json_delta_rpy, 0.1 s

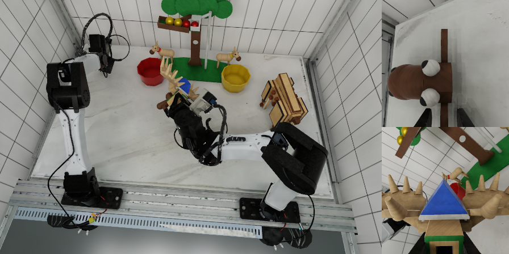R 314 22 199, 95 27 -17, 2 -58 -81, 31. L 601 429 31, 58 37 -72, -1 -89 -46, 28. Camera -147 -41 847, 48 3 -88, 7 -100 1

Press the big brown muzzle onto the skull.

{"right": {"grip": 0.00}, "left": {"grip": 0.30}}
